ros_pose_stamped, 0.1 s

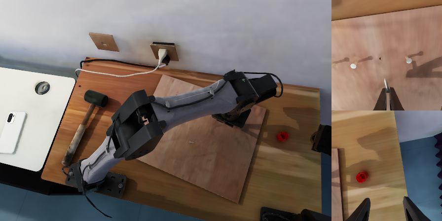R 236 -330 125, 32 -6 -95, -17 -99 0, 51. L 276 -79 46, 4 -6 -100, -31 -95 4, 6. Camera 46 12 738, 31 16 -94, 21 -97 -10
right_pose: {position: {x: 0.2362, y: -0.3304, z: 0.1248}, orientation: {x: 0.983, y: -0.083, z: 0.165, w: 0.016}}
right_gripper: {position: 0.0514}
left_pose: {position: {x: 0.2764, y: -0.0786, z: 0.0457}, orientation: {x: 0.987, y: -0.154, z: 0.024, w: 0.026}}
left_gripper: {position: 0.0061}

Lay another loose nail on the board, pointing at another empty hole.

right_pose: {position: {x: 0.2362, y: -0.3304, z: 0.1248}, orientation: {x: 0.983, y: -0.084, z: 0.164, w: 0.016}}
right_gripper: {position: 0.0523}
left_pose: {position: {x: 0.2759, y: -0.0747, z: 0.0464}, orientation: {x: 0.995, y: -0.096, z: 0.011, w: 0.013}}
left_gripper: {position: 0.0008}
